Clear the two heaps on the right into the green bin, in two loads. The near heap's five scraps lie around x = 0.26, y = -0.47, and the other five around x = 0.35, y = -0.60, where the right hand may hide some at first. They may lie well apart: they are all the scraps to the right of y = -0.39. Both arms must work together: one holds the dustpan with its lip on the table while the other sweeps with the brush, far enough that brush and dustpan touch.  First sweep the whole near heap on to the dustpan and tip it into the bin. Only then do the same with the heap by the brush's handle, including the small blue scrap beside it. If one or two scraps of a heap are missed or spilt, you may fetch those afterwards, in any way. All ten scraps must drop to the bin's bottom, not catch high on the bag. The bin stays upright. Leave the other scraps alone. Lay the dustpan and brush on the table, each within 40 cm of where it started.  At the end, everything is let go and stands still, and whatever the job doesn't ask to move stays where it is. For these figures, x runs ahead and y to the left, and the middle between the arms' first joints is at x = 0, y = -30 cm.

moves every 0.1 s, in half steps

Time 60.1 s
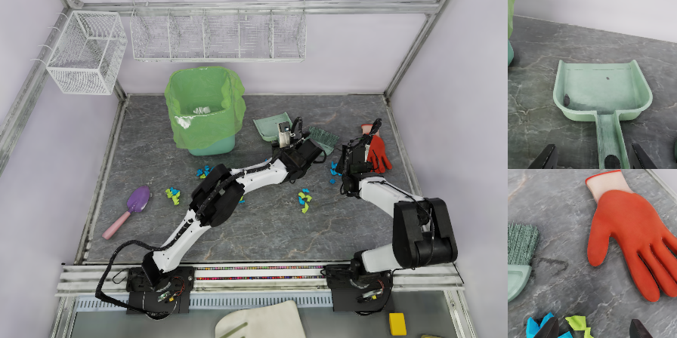C561 R592715378535565567590498455052 L527712396480547586597496524050

R511478500507504498500 L501508499498494514500
R511478500506504500500 L504506501499494513500
R508482500 L501506499499494513500
R506488500 L501504499497494511500
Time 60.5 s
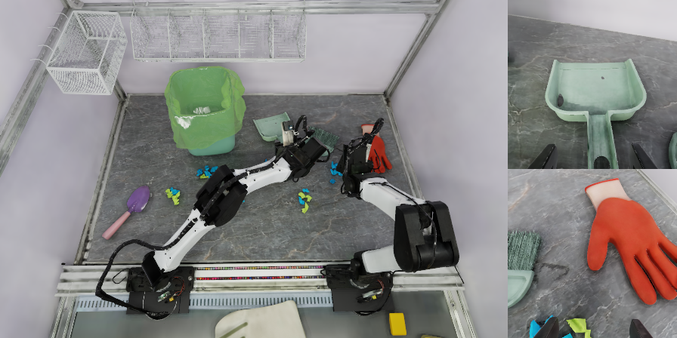C561 R592713378535563569589499455052 L529712398480547586597497525050

R503496500 L501504499497494511500
L501504499497494511500
L500506497499494513500
L496510493499494513500
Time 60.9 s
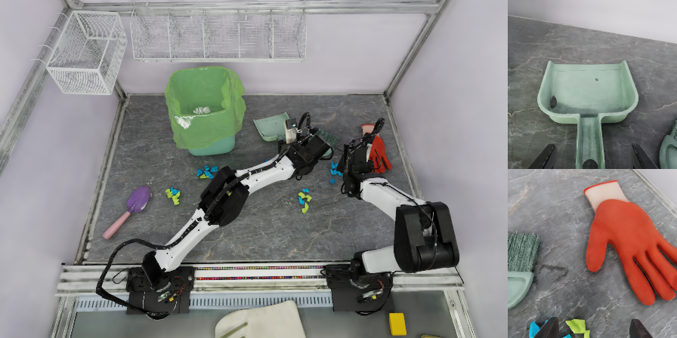C561 R592712378536563569589499455052 L532712399480548586597496525050

L493510490499494513500
L488508492499494513500
L489504495500494511500
L489502495502494510500
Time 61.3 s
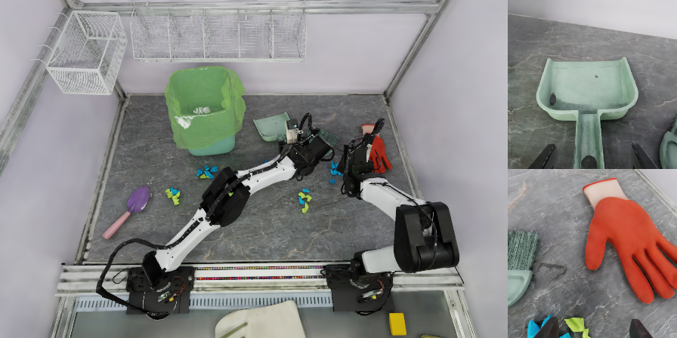C561 R592713377536564568589499454052 L532712398479548585597498525050

L489504495502494510500
R500496503 L489504495500496508500
R500496503 L493504496502498507500
R500496503 L496500499
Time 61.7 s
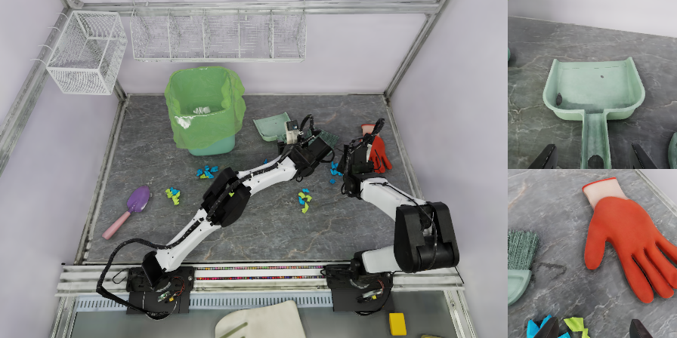C561 R593713377536564568589498454052 L531713398476547585596501527050

R500496503
hold
hold
hold
hold
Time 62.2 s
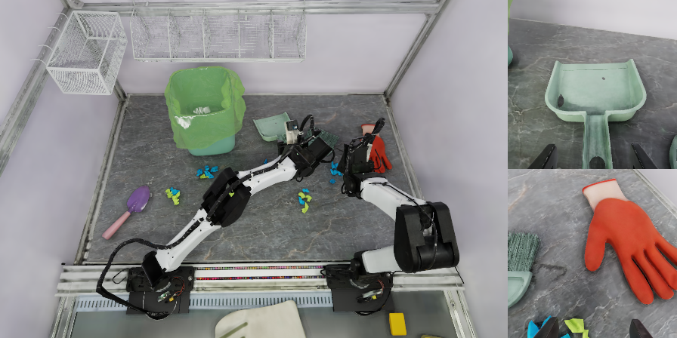C561 R593712378536564568589499454052 L531712398475546585596501528050

L499514507
L498524514499500499500
L496534524
L495544528499498499500
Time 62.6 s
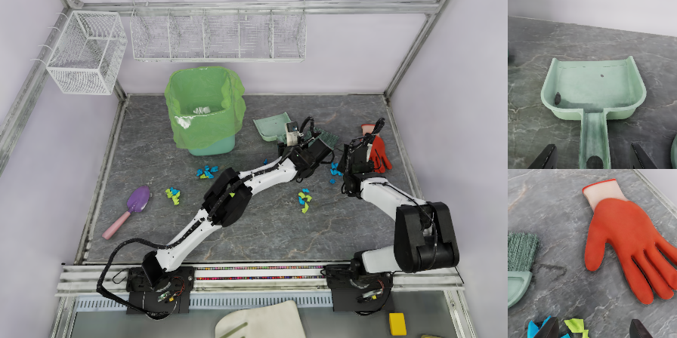C561 R593712378536564568589499454052 L531716398475546585596502527050

L494542530
L494528533500498494500
L497510533503498491500
L502498530503498489500
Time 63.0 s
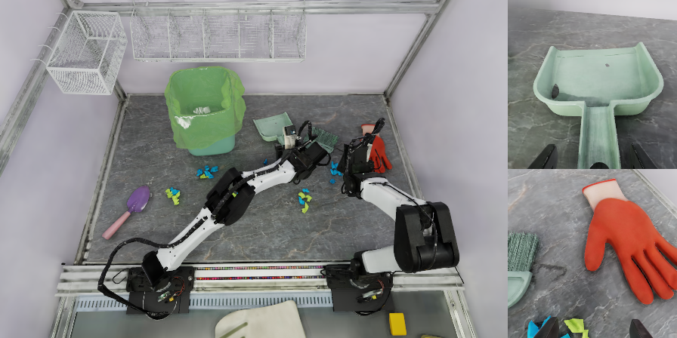C561 R593712378536564568589499454052 L530723401473546584596504529050

L504498525501500490500
L502504524501500493500
L499510521501500493500
L498514523500502494500
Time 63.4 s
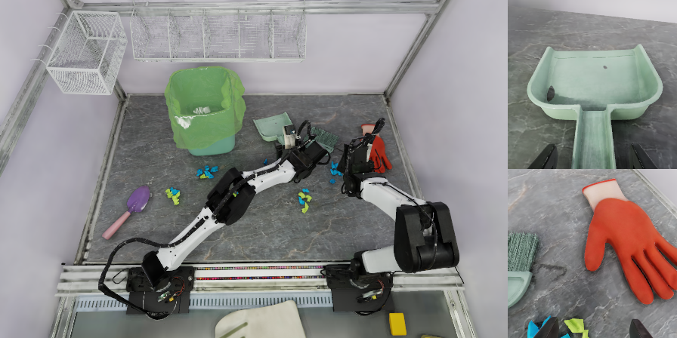C561 R593712378536564568589499454052 L530724402473546585596502529050

L499508521500502494500
L498504517498502493500
L498508514
L497508511
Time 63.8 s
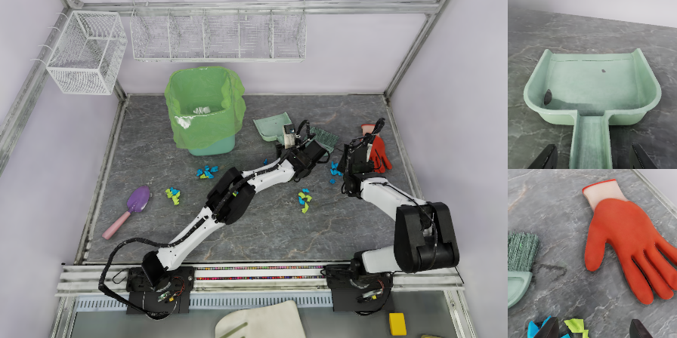C561 R593712378536564568589499454052 L530723403474545586596500529050

L499510510
L496510510
L497508509
L497506506
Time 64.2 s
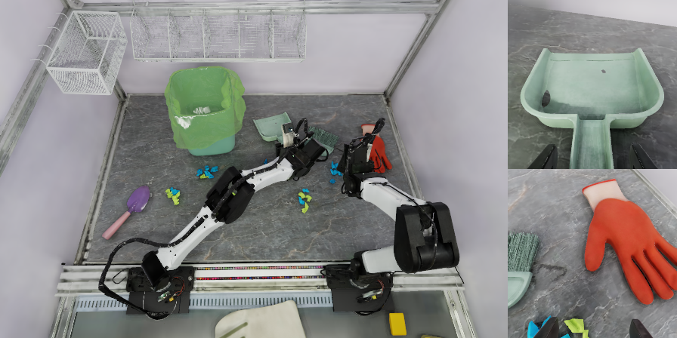C561 R593712378536564568589499454052 L530724405475546585596499529050

L501506501
L504504498
L503502497
hold
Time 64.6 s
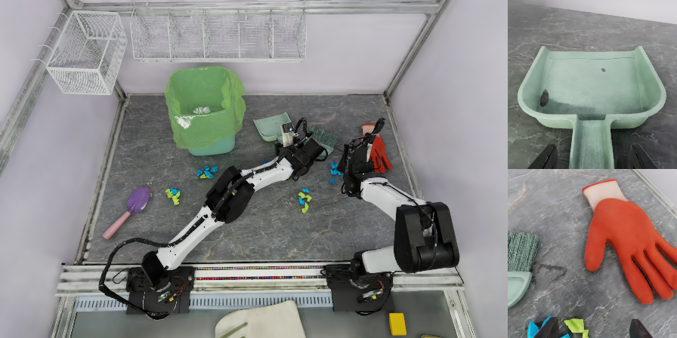C561 R593712378536564568589499454052 L530725405476547585596499528050

hold
hold
L501498499501500501460
L501498499501500501460
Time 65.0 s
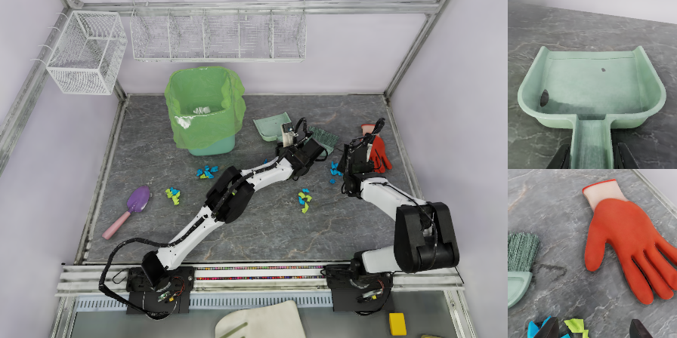C561 R593712378536564568589499454052 L530725405476547585596499528028

L500498500501498501471
L499498501501498501476
L499498501501498501476
L499498501501498501476
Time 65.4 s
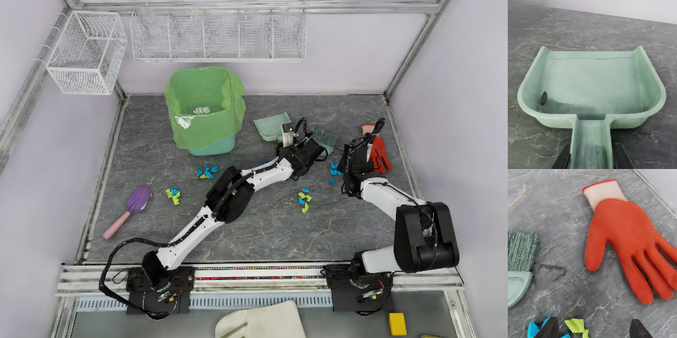C561 R593712378536564568589499454052 L530725405475547585596499528026

L499484499
L500472497
L498442493
L501414490
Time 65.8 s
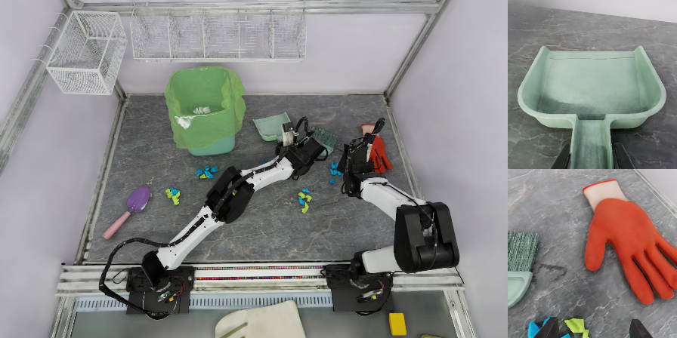C561 R593712378536564568589499454052 L529724405474548584596502528026

L501414490
L502408483504504496490
L501406473505508494490
L499406463505514491490
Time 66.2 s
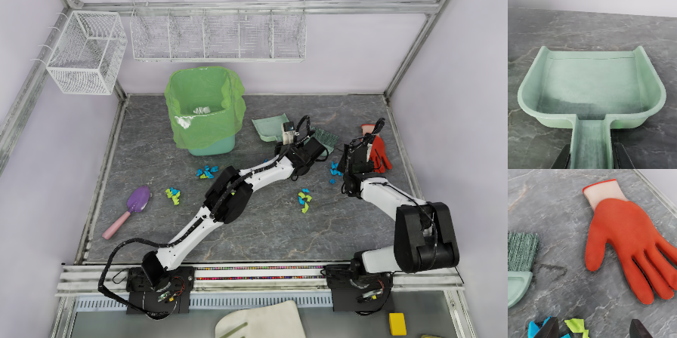C561 R593712378536564568589499454052 L528721401473549583596507527026

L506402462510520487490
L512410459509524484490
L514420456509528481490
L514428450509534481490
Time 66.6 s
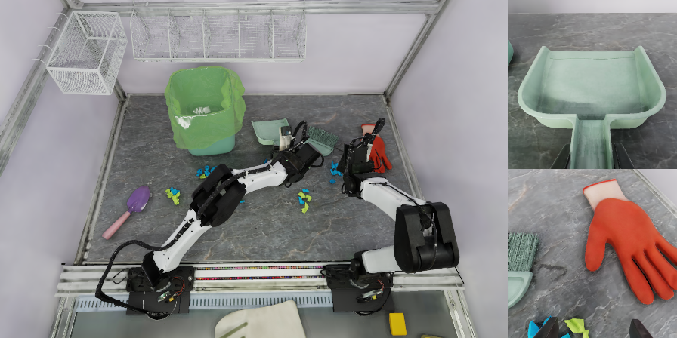C561 R593712378536564568589499454052 L525718393481550584598509517026

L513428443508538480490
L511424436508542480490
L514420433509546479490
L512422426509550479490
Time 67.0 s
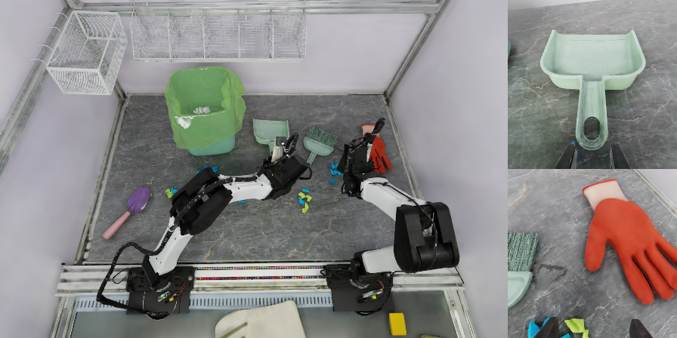C561 R593712378536564568589499454052 L521716381497553585600509498011

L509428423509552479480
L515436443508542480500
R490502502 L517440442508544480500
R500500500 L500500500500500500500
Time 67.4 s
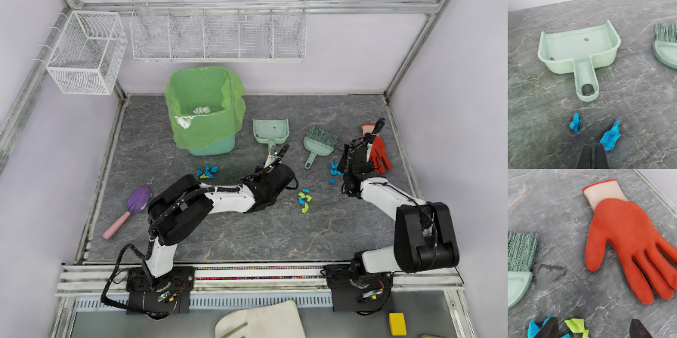C561 R593712378536564568589499454052 L518714372513553584598507480000

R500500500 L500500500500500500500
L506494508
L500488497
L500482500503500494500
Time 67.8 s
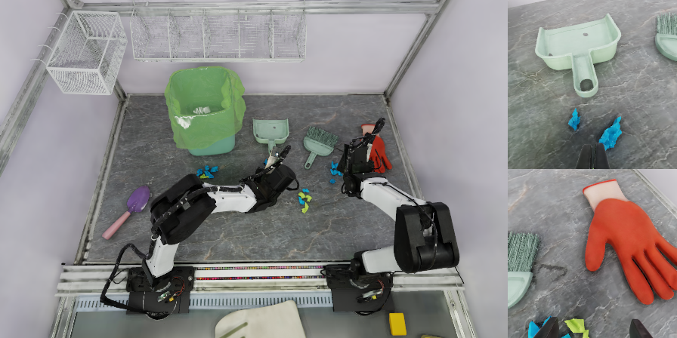C561 R593712378536564568589499454052 L519716372512554583598509481000

L500482500503500494500
L499480516504496493540
L501478531507490490540
L503476552510484487533
L503476569511480486510
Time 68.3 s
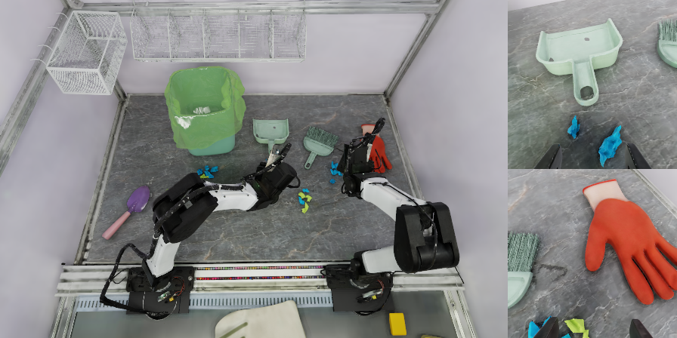C561 R593712378536564568589499454052 L519715376510553584598508484045

L499476571509480484505
L498478561509482484500
L499476548510484487500
L502478532508488488500
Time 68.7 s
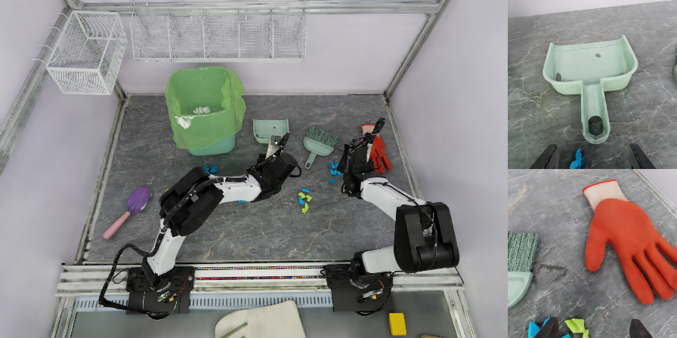C561 R593712378536564568589499454052 L519715384505550586600505491048

L502480530508490488500
L501480528507490490500
L501480531507490490500
L500480533507490490500
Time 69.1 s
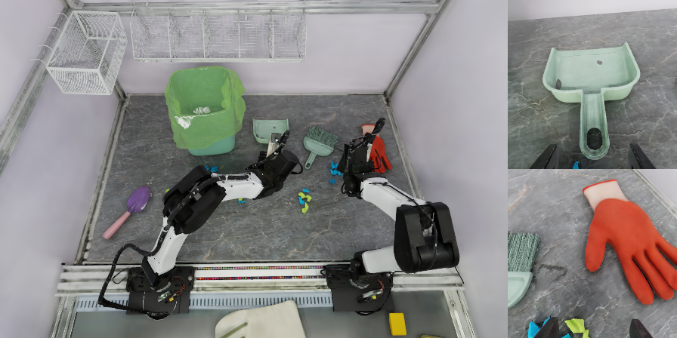C561 R593712378536564568589499454052 L519714387503549587600503494048

L499482530507490490500
L498484528505490491500
L498484523505492491500
L498484517504494493500
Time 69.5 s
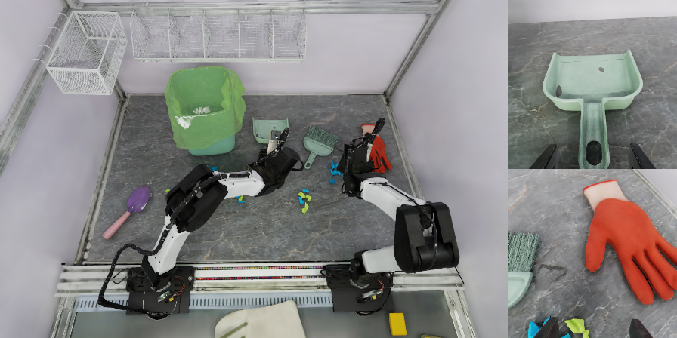C561 R593712378536564568589499454052 L520714389502548588600502497048

L498484514504496493500
L499484513504496493500
L499486513504496493500
L500484511504496493500
L499486510503496494500
L502490507
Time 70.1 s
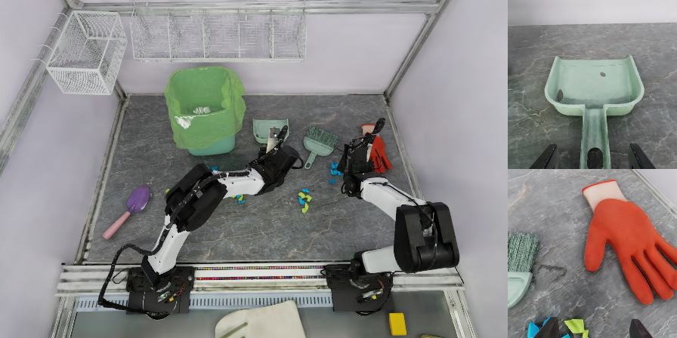C561 R593712378536564568589499454052 L519713391501547589600500499048

L500496503
hold
hold
hold
L499512507
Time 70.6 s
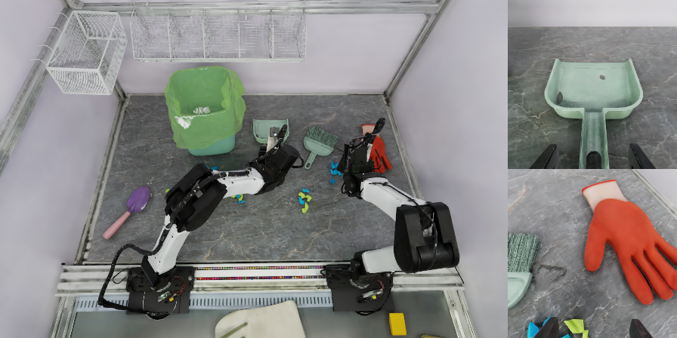C561 R593712378536564568589499454052 L519712391501546589600499499048

L500524514
L502536527
L504538531
L508530529
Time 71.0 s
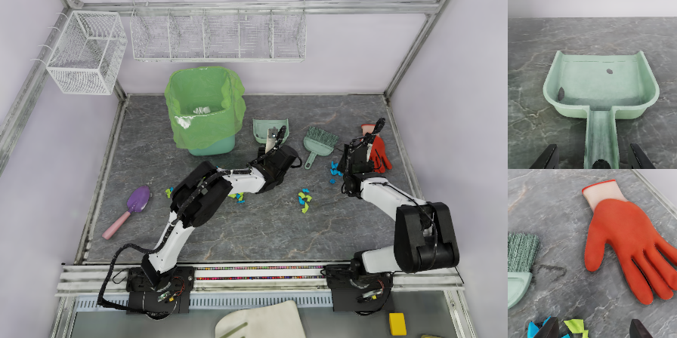C561 R593712378536564568589499454052 L518719395498547588600500502048

L512518525501506499500
L518510522501508499500
L519502515500508497500
L517504511500508497500
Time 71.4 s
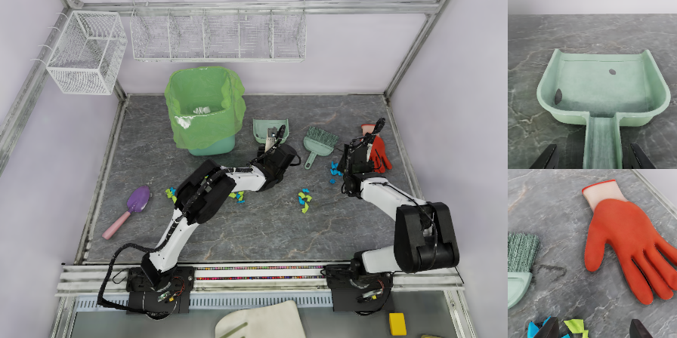C561 R593712378536564568589499454052 L518722398497547588600500503048

L514506508500508497500
L513512510501508499500
L513514510500508500500
L514514511500508500500
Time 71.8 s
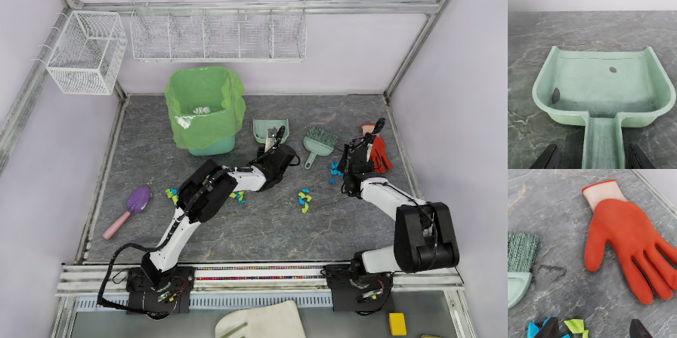C561 R593712378536564568589499454052 L518724399497547588600501502048

L514508508500508497500
L516500507500508497500
L513496504500508497500
L514494502500506497500
